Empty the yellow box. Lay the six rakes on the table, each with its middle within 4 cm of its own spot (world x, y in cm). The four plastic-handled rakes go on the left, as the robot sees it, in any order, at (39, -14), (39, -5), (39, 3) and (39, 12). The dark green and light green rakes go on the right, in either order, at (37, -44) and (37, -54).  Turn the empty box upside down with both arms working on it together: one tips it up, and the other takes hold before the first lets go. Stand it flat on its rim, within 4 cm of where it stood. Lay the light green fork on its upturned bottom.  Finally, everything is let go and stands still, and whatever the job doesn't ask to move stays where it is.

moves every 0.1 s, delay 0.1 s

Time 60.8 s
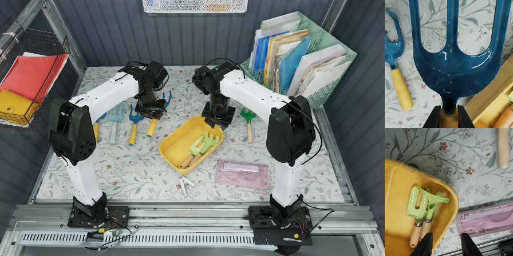C556 R514680366507600499590493457031 L456685387504598517599498486018

R464512470494529496500 L484559517499488502490
R474517474495520497500 L496564508499495503490
R478519479497513498500 L500559508501497502490
R486513487498508499500 L503544510503498501490
R492508493499506500500 L503534511503498501490
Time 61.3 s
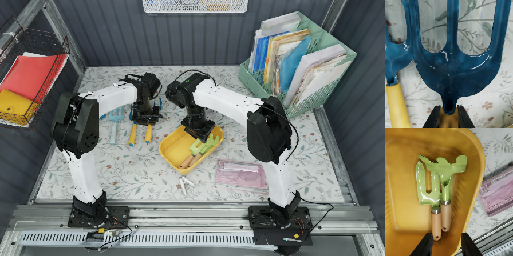C556 R501685357510599493578488439031 L452705388501599514600500495018

R498504496498504500500 L503528511503498501490
R500503497498503500500 L502528507
R501503497 L500524504
R501503497 L499519502
R501503497 L499514502499498502515
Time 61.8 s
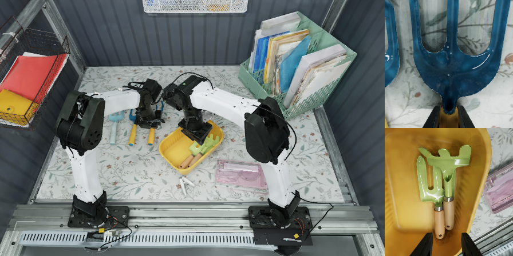C556 R500686357509599493577488438031 L453710390502598517600499495018

R501503497 L499514502499498502515
R502503498 L499514502499498502513
R502503498 L498515499498498503500
R502503498 L498515498497498503500
R502503499 L497513497497499503500
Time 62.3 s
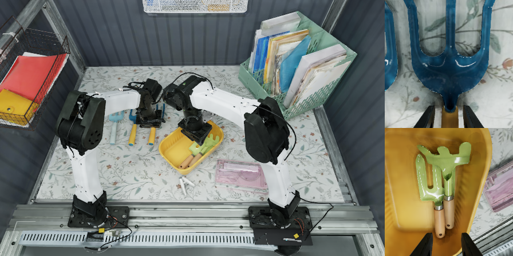C556 R499686357509599492577488437031 L453711391503598518600498495031

R502503499 L498510498498499503500
R502503499 L498510498498499503500
R503502499 L498496496498499503500
R503502499 L498482494498499503500
R503502499 L498461491498499503500
R502502499 L498441490
R502502499 L497426486500499501500
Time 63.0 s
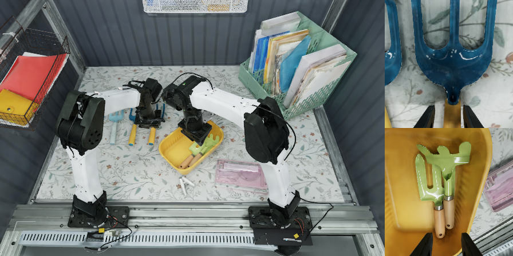C556 R499686356509599492577488437031 L452705390502599517600499496031

R503502499 L495422478497499502500
R502502499 L489439467491498503500
R502502499 L485457459485498503500
R503502499 L487479463485498503500
R503502499 L492491472488498502500
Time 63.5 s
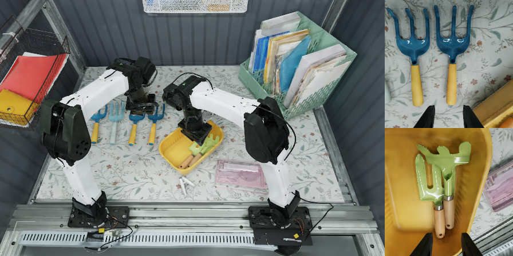C556 R499686356509599492577488437031 L451682385502599515600499497031

R503502499 L496495484493499501500
R503502499 L498494491496499500500
R502502499 L499494495
R502501499 L500494497
L500494498
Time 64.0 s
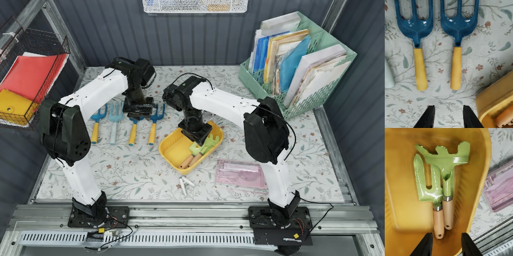C556 R500686356509599492577487437031 L449682380500600507600500497031

L500494499
L500494499
L500494499
L500494499
L500494499
L500495499
L500497498
L499499498
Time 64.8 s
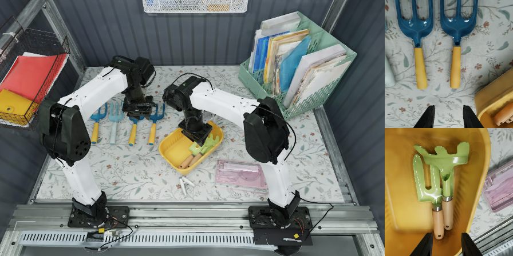C556 R500687356510599491577487437031 L449680380500600507600500497031

hold
hold
hold
R503512504504498497500
R506524507508496494500
R508535511512494491500
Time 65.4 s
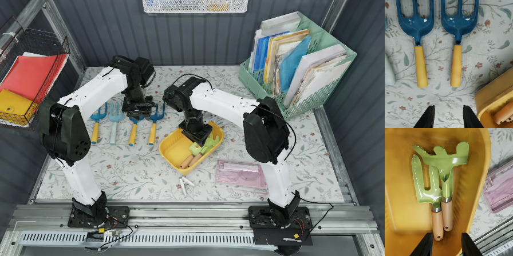C556 R501690356512599491576485437031 L449680380500600506600500497031

R506538516516493491500
R502535516514494494500
R499532514511495497500
R497527512508497500500
R496524509507497500500
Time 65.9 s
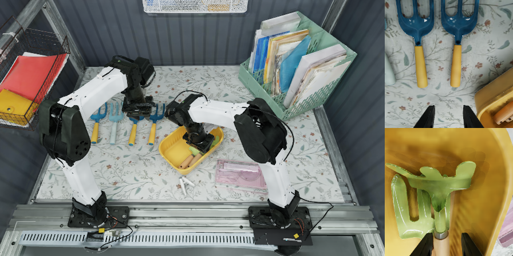C556 R505703357521598500577484439031 L449680380500600506600500498031

R496520508505497500500
R497518506504498500500
R499517504503498499500
R500516503503498499500
R500513502502497498500
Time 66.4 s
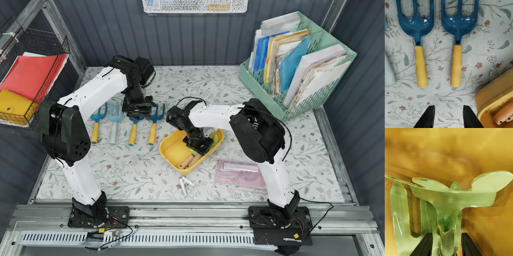C556 R504709358519598503578487439031 L449680380500600507600500498031

R501513502502497498500
R501513501502498498469
R502513501502498497469
R503512499501498497484
R504512499501498496484
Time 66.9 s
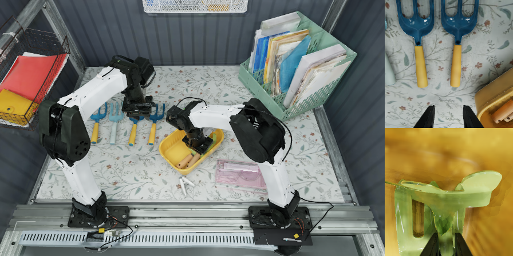C556 R504709359517598505578489439017 L449680380500600507600500498031

R504512500501498496484
R503501500501498496490
R502491501501498496490
R502475501501498496490
R501460501501498497490
R499445503502498498490
R501435502502498498490
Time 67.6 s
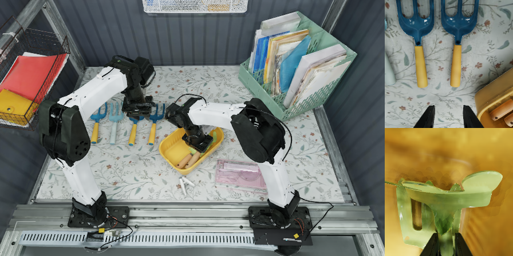C556 R503703360519598504578487439017 L449680380500600507600500498031

R503435500502498498490
R505438498502498498490
R508456496502498498490
R508471495501498498490
R507481496502498498490
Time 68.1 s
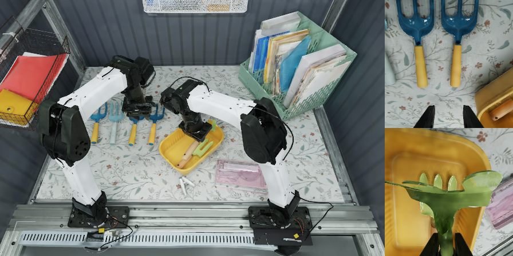C556 R503688360520598503578486439017 L449680380500600507600500498031

R504484499503498499490
R501484501504498500490
R500484502504498501490
R500484502504498501490
R499484502504498501490
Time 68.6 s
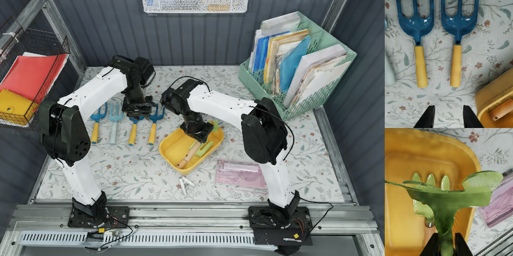C556 R504687359522598502578484439017 L449680380500600507600500498031

R499484502504498501490
R499484502504498501490
R499484503504498501490
R498485503504498502490
R498485503504498502490
R498485503504498502490
R498485502504498502490
R498485502504498502490
R498485502504498502490
R498485503504498502490
R498485502504498502490
R499486503504498501490
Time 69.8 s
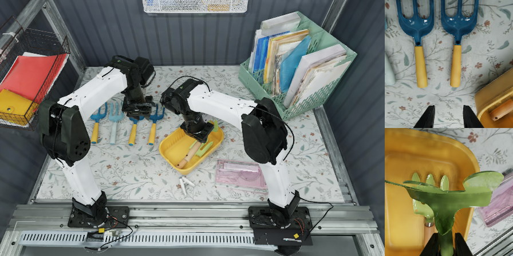C556 R504687359522598502578484439017 L449680380500600507600500498031

R499487502504498501490
R499487502504498501490
R499488502504498501490
R499488502504498501490
R499488502504498501490
R505488511503490501490
R512489520503483502490
R520491533502472502490
R528496543502465501490
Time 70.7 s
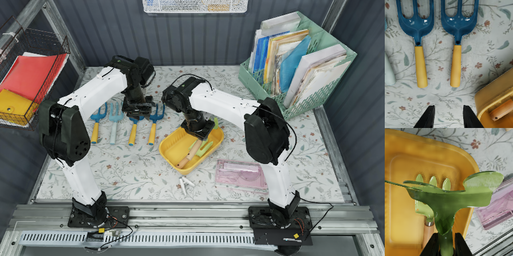C556 R505685361520598505583485446017 L449680380500600507600500498031

R531501548502460500490
R529503548502456500490
R526502548502454501490
R524501549502453501490
R522503547502452502490
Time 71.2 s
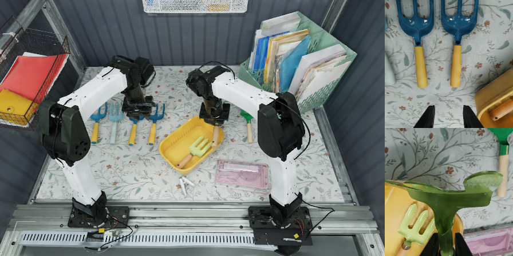C556 R521686379516598511598486489017 L449680380500600507600500498031

R520506544502452502490
R514519536501460502490
R508530530501467502490
R500544521501478503490
R495555515501485503490
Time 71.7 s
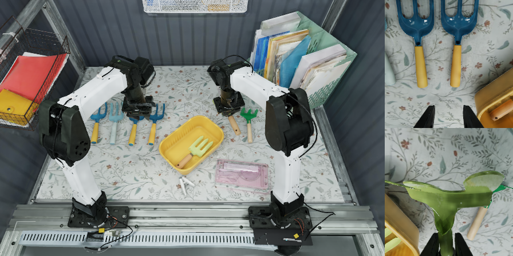C556 R532691390510598516594485530017 L449680380500600507600500498031

R492556511501491503490
R491550511502495503490
R491537512503497504490
R491530512504498504490
R492527510503498504490
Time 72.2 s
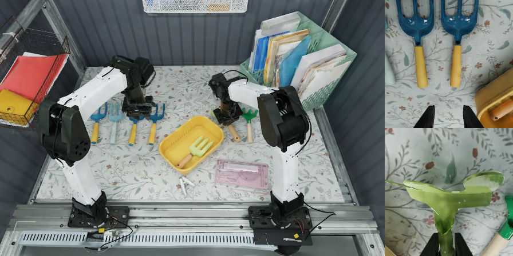C556 R531707391509598516593486535017 L449680380500600507600500498031

R493528507502498503490
R494523505501498503490
R495517504
R495515504500498502516
R495515504500498502516
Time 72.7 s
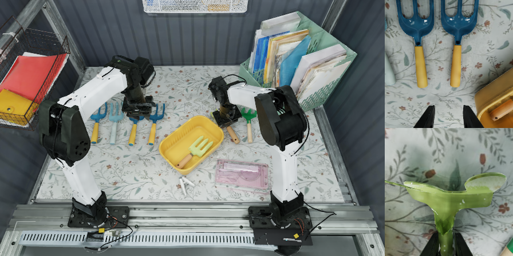C556 R531710392509598517592486535018 L449680380500600507600500498031

R495515504500498502514
R496514502
R497514501
R497512500
R498512500
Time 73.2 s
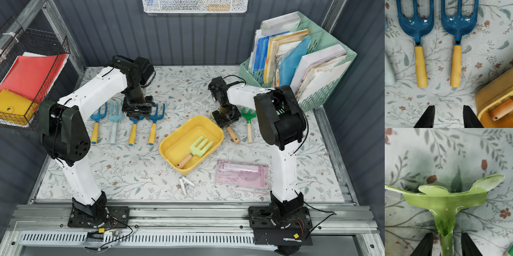C556 R530711393508598518592486536031 L449680380500600507600500498031

R498512500
R497498498
R497484496
R496463492 L512500494500505501500
R494442490 L523501489499511501500
R500426488501504504500 L541502480498521501505
R507422483501507505500 L556502472496528502505
R527439471496519507500 L563503468495533502506
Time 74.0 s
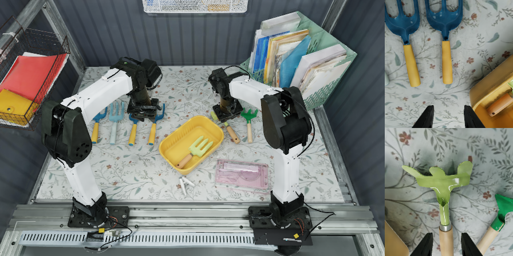C556 R531693391507598519593487535031 L459680375501600507598500483036

R543457464491528509500 L565504468494535503500
R550473465490532509500 L563508468493535503505
R547483467490530509500 L561510467493534504500
R525492475492520507500 L551515470493526504500
R507496484495511505500 L543519474494518503500
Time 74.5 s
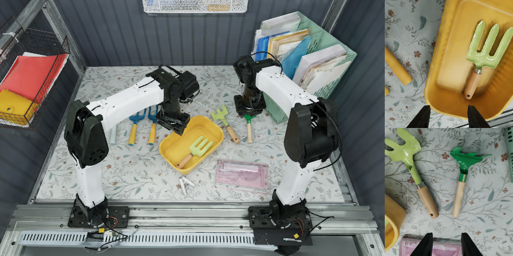C556 R548680380504599509600496503031 L485681362501600503582501443042

R497498491497505504500 L532524479495510503500
R496499494499502503500 L528525483496505502500
R496499496499501503500 L520519491498502501500
R497499496 L514513496
R497498497 L508508499
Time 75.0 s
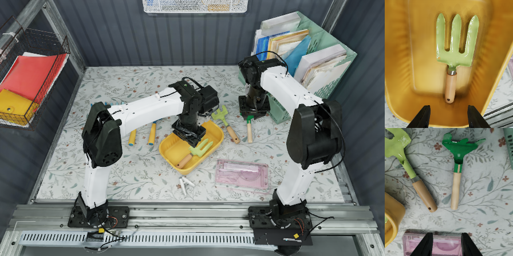C556 R548681379503600507600497500031 L493686356499600500577501436042

R497498497 L506508499
R497498497 L505508498
R497498498 L505508498
R497498498 L505508498
R497498498 L505508498
R497498498 L504508498
R497498498 L504508498
R497498498 L505508498
R498498498 L504508498
